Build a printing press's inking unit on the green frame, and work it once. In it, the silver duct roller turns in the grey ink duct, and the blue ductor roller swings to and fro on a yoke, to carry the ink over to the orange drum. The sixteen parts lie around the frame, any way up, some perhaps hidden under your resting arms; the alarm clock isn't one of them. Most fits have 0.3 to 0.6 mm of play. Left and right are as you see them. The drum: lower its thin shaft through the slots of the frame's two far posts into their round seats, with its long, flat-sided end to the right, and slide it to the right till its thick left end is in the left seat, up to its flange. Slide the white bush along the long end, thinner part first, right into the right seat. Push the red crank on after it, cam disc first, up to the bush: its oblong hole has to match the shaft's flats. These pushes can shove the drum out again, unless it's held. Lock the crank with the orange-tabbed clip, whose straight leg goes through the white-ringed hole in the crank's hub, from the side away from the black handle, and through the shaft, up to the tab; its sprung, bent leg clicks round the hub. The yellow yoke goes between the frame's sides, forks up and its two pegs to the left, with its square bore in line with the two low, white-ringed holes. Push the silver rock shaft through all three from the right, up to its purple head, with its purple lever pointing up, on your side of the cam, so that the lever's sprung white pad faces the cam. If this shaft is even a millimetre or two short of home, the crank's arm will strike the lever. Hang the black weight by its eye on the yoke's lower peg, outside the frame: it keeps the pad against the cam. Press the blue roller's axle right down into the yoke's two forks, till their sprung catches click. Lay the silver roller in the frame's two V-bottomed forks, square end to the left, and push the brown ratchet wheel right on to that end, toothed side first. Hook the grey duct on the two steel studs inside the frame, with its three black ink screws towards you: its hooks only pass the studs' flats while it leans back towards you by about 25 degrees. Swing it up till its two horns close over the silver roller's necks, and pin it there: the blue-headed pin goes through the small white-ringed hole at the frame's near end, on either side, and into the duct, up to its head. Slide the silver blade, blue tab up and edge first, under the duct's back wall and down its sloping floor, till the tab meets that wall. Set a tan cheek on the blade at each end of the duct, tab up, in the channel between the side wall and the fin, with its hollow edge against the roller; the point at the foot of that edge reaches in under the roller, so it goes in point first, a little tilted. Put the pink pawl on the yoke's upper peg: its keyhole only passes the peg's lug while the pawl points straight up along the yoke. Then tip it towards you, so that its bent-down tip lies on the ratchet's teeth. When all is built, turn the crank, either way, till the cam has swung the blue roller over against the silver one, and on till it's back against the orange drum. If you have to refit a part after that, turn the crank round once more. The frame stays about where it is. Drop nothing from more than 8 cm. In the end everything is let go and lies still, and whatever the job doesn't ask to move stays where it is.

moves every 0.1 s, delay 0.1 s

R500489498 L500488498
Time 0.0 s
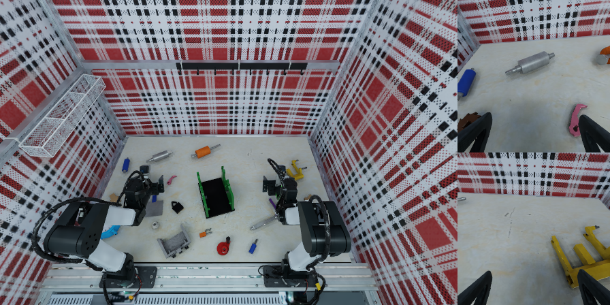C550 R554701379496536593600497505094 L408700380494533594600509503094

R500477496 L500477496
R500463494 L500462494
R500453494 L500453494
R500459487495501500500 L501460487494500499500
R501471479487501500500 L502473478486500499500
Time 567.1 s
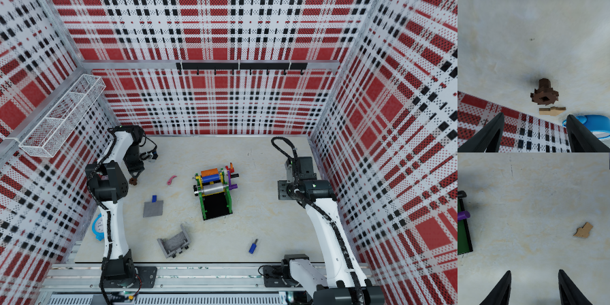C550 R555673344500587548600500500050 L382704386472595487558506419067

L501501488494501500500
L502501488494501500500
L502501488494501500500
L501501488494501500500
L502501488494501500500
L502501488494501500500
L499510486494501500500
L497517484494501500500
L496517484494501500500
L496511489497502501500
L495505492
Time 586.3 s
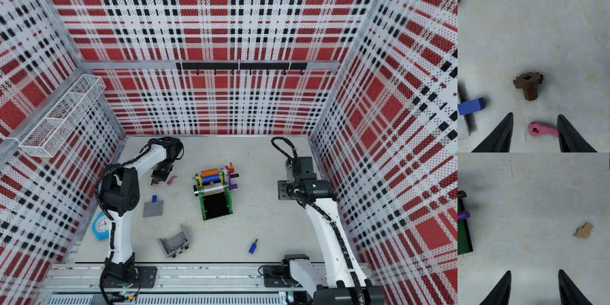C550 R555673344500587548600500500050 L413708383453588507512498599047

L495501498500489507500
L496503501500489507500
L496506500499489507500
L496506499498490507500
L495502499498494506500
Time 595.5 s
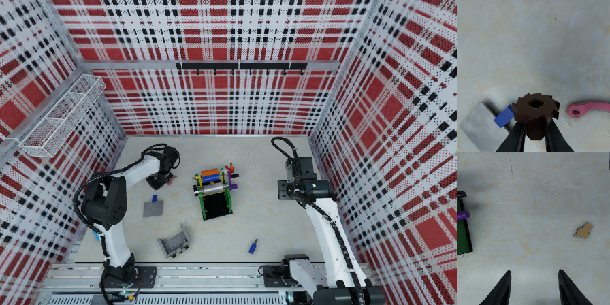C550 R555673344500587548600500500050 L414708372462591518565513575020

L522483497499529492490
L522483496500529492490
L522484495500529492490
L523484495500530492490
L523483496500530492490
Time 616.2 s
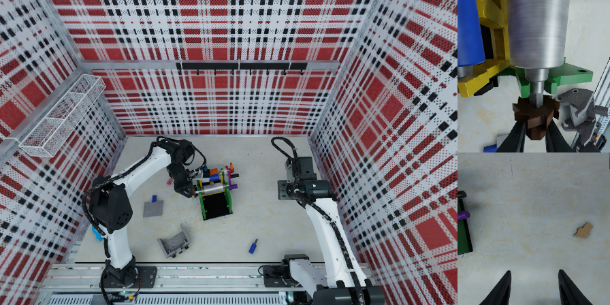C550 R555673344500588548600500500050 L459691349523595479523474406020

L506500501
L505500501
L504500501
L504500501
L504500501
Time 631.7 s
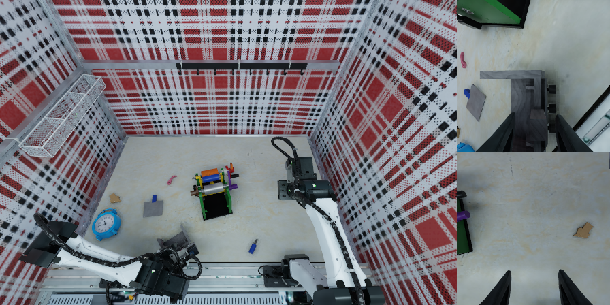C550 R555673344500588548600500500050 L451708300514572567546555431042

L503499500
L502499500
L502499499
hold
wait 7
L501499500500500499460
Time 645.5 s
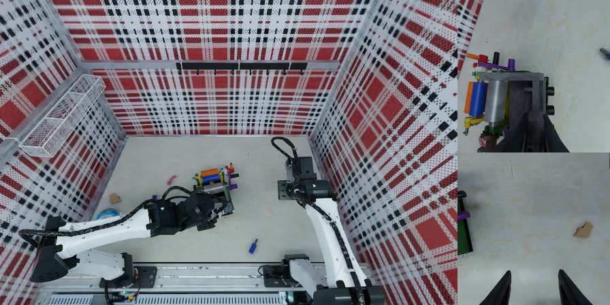C550 R555673344500588548600500500050 L489675326548572550526543414014

L492517502497499512490
L493517503497499512490
L495515504498499510490
L497512505498500508490
L498510507499500506490
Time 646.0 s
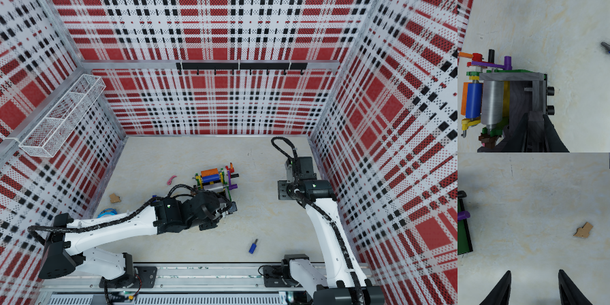C550 R555673344500588548600500500050 L490678327543576549523543413014

L500507508499500504490
L499507508499501503490
L499507509
L499506509
L499507510
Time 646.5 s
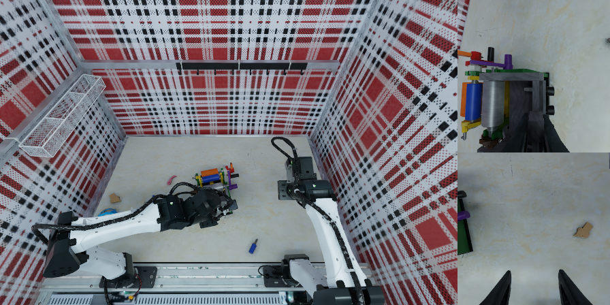C550 R555673344500588548600500500050 L490679330542577549523543413014

L500507507
L500507504
L501506502
L501506501
L501506501
L501506501
L501506501
L501506501
L501505501
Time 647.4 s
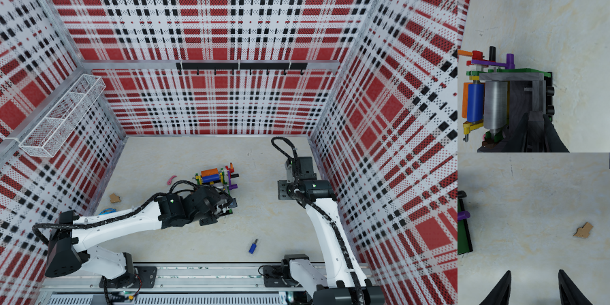C550 R555673344500588548600500500050 L489680331541577548522543412014

L501503501
hold
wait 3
L500500501
L500501503500499500490
L499501504
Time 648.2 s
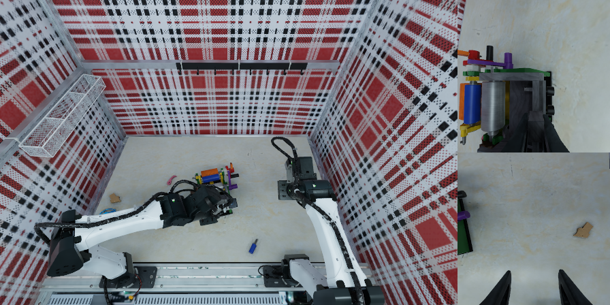C550 R555673344500588548600500500050 L489681332541578548521543412014

L500502505
L499501505
L499502505
L499502505
L499503504500500501490
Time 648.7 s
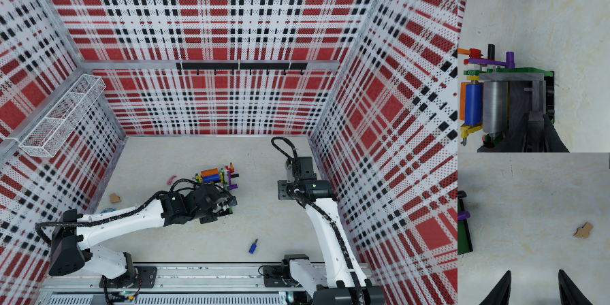C550 R555673344500588548600500500050 L489682334540578548522543412014

L500504502
L500503501
hold
hold
L500501500
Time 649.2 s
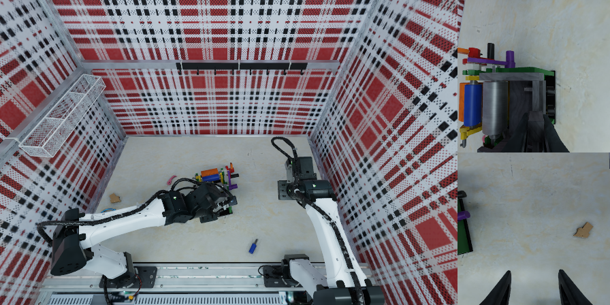C550 R555673344500588548600500500050 L489683334540578548521543412014

L500502500
L500503500
L500504500
L499506500
L499507500
L499509500
L500510500
L500511499
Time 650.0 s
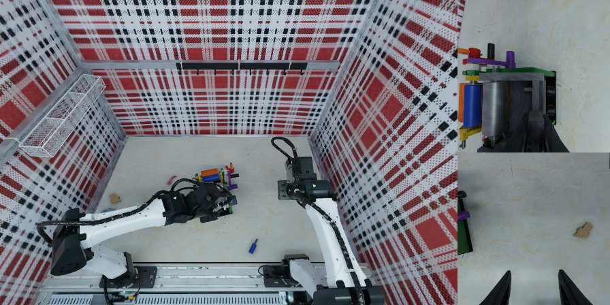C550 R555673344500588548600500500050 L489683335540578548522543412014

L500511499
L500513499
L500500500
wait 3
L500500499
L500500498
L500501498
L500502498
L500503498
L500504498
L500505499
L500506498
L500507499
L500508499
L500508498
L500508498
L500508499
L500508499
L500508499
L500508498
L500507499
L500507499
L498510494497501502490
L497513488494502503490
L494516487494501505490
L491518487493501506490
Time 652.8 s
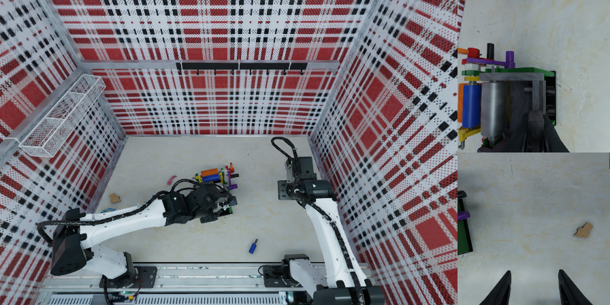C550 R555673344500588548600500500050 L489684334540579547521543412014

L484518491495498508490
L478517494496497509490
L480514498498496508490
L481511502500495508490
L488505503501496504490
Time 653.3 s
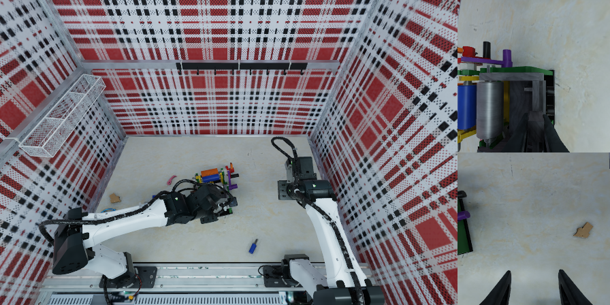C550 R555673344500588548600500500050 L489685334539579547521542412014

L494500504502497501490
L501498501501500499490
L508496497500502496490
L509498491498504496490
L510501486496505497490
L504505486495504499490
L499508486494503501490
L496510486494502502490
L494511488495501503490
L491511490495500504490
L489511492496499505490
L488511492496499505490
L491509493497499504490
L493507495498500503490
L494507494498500503490
L494507494498500503490
L494507494498500503490
L494507494498500503490
L494507494498500503490
L494507494498500503490
L494507494498500503490
L494507494497500503490
L494507494497500503490
L493507495498500503490
L494507495498500503490
L493507495498499503490
L493506495498499503490
L493506495498499503490
L493506495497500503490
L494506495497500503490
L493506495497500503490
L493506495498500503490
L493506495498500503490
L494506495498500503490
L493506495498500503490
L493506495498500503490
L493506495498500503490
L493506495498500503490
L493506495498499503490
L494507497
L495507498499499501490
L496508499
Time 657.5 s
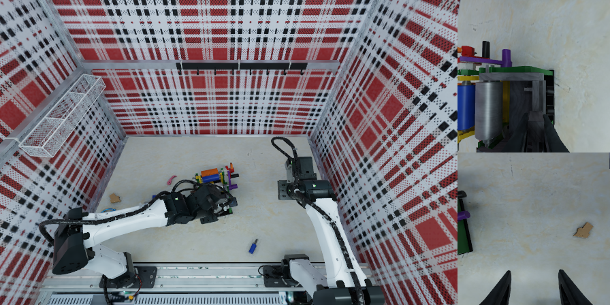C550 R555673344500588548600500500050 L489686334539579547521542412014

L498508500500499500490
L499507501501499500490
L500506501502499499490
L500504501
L499504501
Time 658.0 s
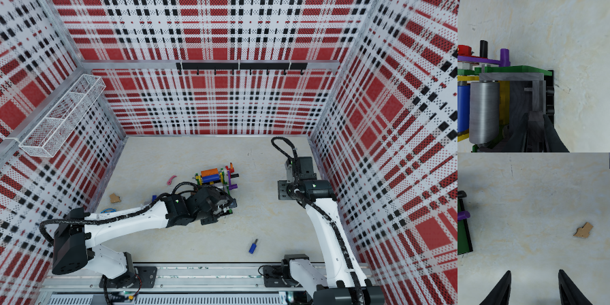C550 R555673344500588548600500500050 L489688334540578548522543412014

L500503501
L500503501
L500503501
L500503501
L500503501
L500503501
L499499503495500499490
L498496504491500498490
L498493507486500497490
L497492508484500496490
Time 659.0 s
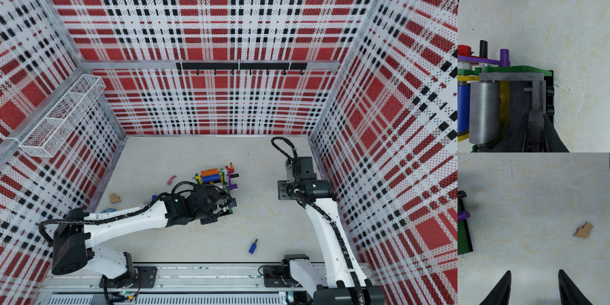C550 R555673344500588548600500500050 L489687335542580544522538410014

L498492508483500496490
L498493508483500496490
L498493509482501496490
L497494509482501497490
L497494509482501497490
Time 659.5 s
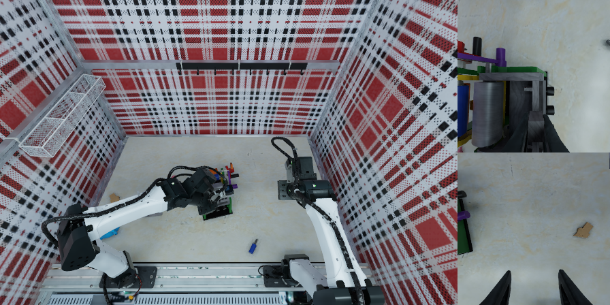C550 R555673344500588548600500500050 L488683338546585526525516404014

L498495509483501497490
L498497506488501498490
L499499503493501499490
L500501501497501500490
L499502501
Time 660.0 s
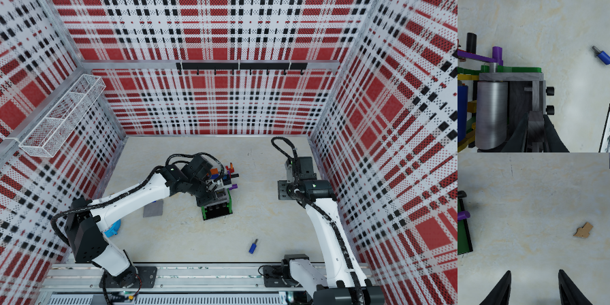C550 R555673344500588548600500500050 L487681340549586515525503403014

L499502501
L499502501
L499502501
L499502501
L500502501
L500502501
L500502501
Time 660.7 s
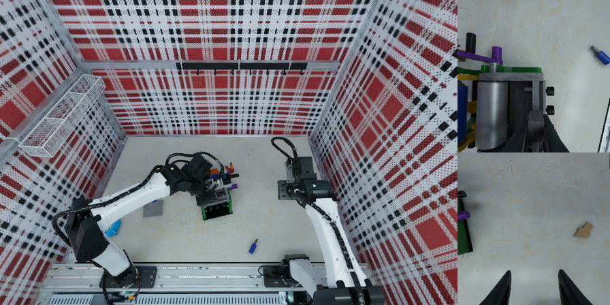C550 R555673344500588548600500500050 L487681341549586514525502403014

L500502500
L499502500
L499502500
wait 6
R493505491498503501500
R486511482496506501500
R479517471494510502500
R479522464492514502500
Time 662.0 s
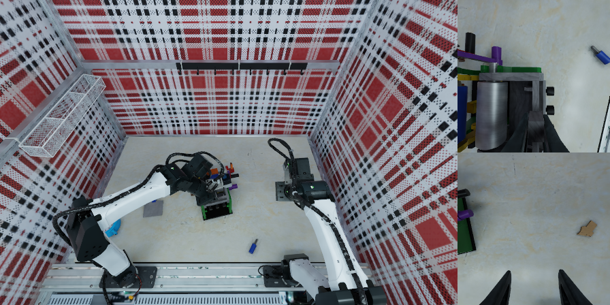C550 R550675340499588547600501500050 L487681341549586514524502403014

R483522463491517502500
R486523463490520502500
R487523463490521501500
R488523463491521501500
R488523463491521500493
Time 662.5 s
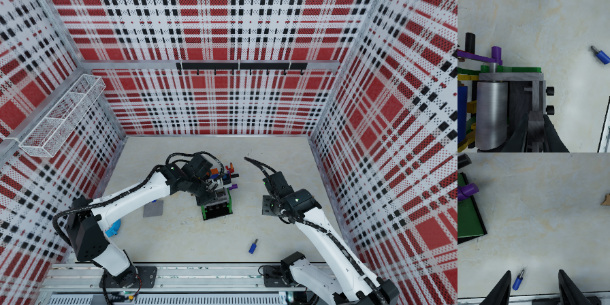C550 R538682327500593537599505488050 L487681341549586514524502403014

R489522463491522500493
R489522464491522499500
R489523465491522499500
R489523465491522498500
R489522466492522498500
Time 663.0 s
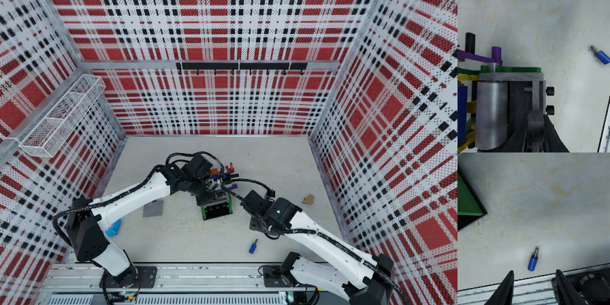C550 R528690313502597526596506472044 L487681341549586514524502403014

R488522466492522498500
R489521467492521498500
R492518471493519499500
R496520478494516499500
R499521485496513499500
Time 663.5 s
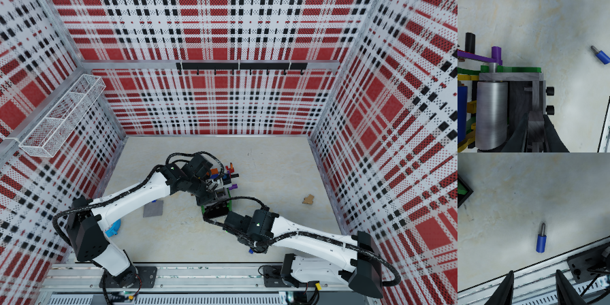C550 R520697302505598517589504455044 L487681341549586514524502403014

R501522489496509498500
R501516493498506498500
R503514496498504498500
R505512498499503498500
R507513498499502497500
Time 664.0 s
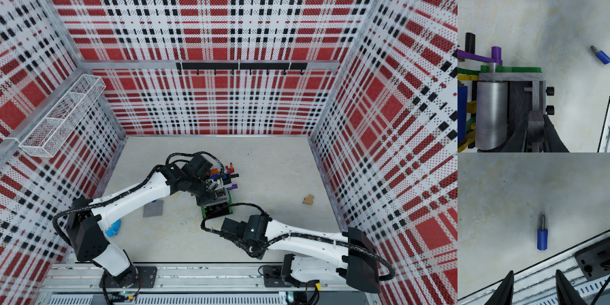C550 R519702300504599515586504449044 L487681341549586514524502403014

R507513499499501496500
R507513499499501496500
R507513500499501496500
R508511499499501496500
R508508499499501497500
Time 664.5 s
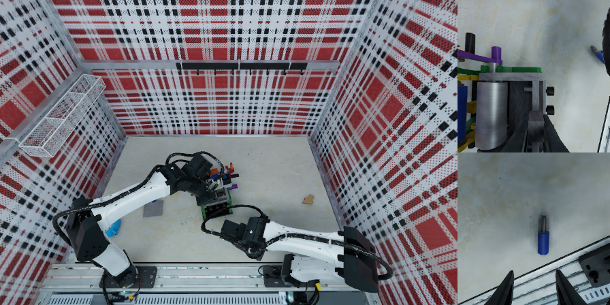C550 R519706301504599515586504449044 L487681341549586514524502403014

R508505499499501496500
R509504499499501496500
R509504499499501496500
R509503499499501496500
R510503499499500496500
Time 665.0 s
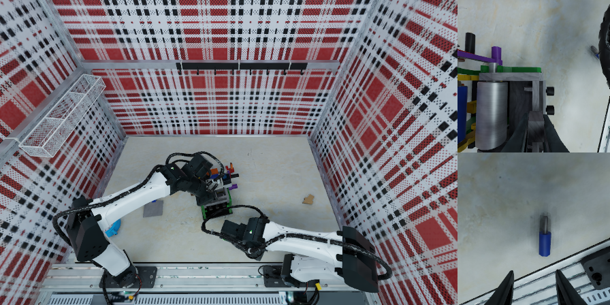C550 R518706301504599515586504449044 L487681341549586514524502403014

R510503498499500495500
R510503498499500495500
R510503498499500496500
R510503498499500496500
R510503498499500495500
R510504498499500495500
R510503498499500496500
R510503498499500496500
R510503498499500495500
R510504498499500495500
R510503498499500496500
R510503498499500496500
R510503498499500495500
R510503498499500495500
R510503498499500495500
R510503498499500496500
R510503498499500496500
R510503498499500496500
R509503498499500496500
R509502499499500496500
R508502499499500496500
R507501499499500496500
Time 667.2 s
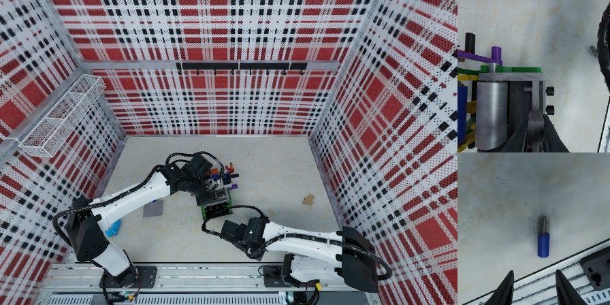C550 R519707301504599514586504448044 L487681341549586514524502403014

R507501498499500496500
R507501498500500497500
R507501499500500497500
R507501499500500497500
R509511500500500497500
R510519500500499497500
R509518501
R504516503
R501513505
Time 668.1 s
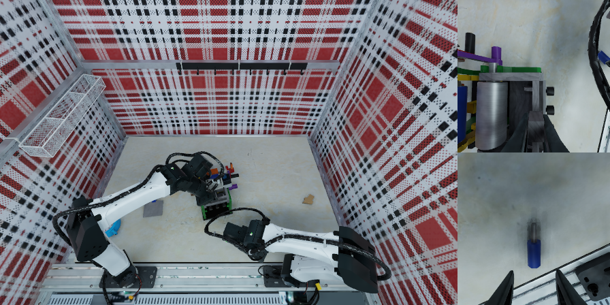C550 R522712300507599513586501448044 L487681341549586514524502403014

R502515505
R502513504
R501511504
R501510504
R501510504
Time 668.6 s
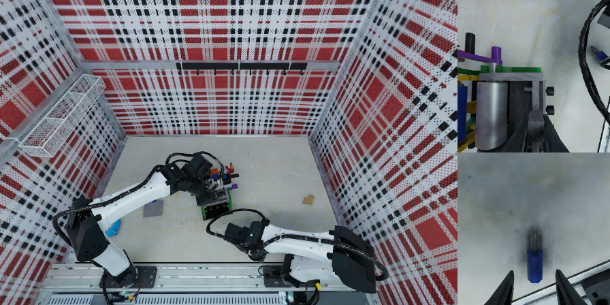C550 R522717301506599514586502449044 L487681341549586514524502403014

R502511503
R501508503
R501505502
R501502502
R502502501
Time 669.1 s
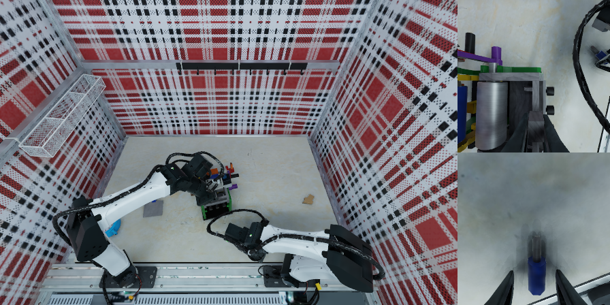C550 R522719302506599514586502449044 L487681341549586514524502403014

R503502501
R504502501
R504502501
R504502501
R504502500
R504502500
R504502500
R504502501
R504502501
R503501501
R503501501
R503501501
R503501501
R503501501
R503501501
R503501501
R502501501
hold
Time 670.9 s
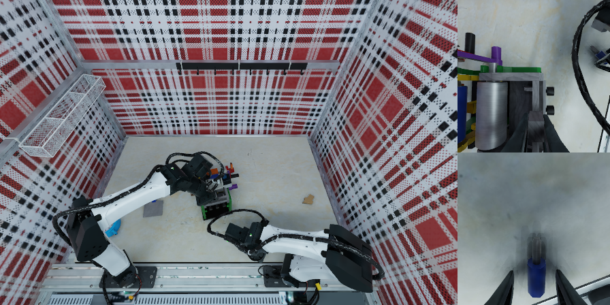C550 R523719302506599514586501449044 L487681341549586514524502403014

hold
R501499501501500499460
R501499501501500499460
R501499501501500499477
R501499501501500499483
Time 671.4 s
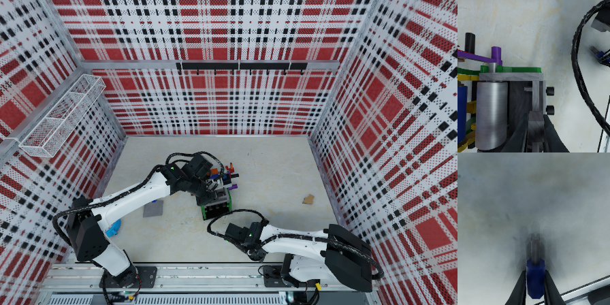C550 R523720302507599514586501449017 L487681341549586514524502403014

R500499501500500499483
R500499501500500500483
hold
hold
hold
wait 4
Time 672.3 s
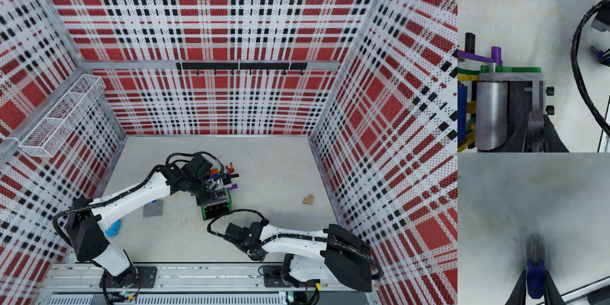C550 R523720302507599514586501449017 L487681341549586514524502403014

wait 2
R500487499
R500474499
R500469504502495498490
R500471508503489496490
R505481511505483492490
R506488514506479490490
